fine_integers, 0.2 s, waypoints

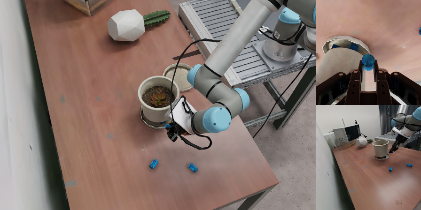R 643 217 110, 27 -50 -82, 81 58 -8, 21. Camera 895 734 1153, -19 -51 -84, -93 36 0
64313,21713,10991,11664,23321,-4672,2110

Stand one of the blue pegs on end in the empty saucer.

62241,18440,20336,10999,26608,-3826,16
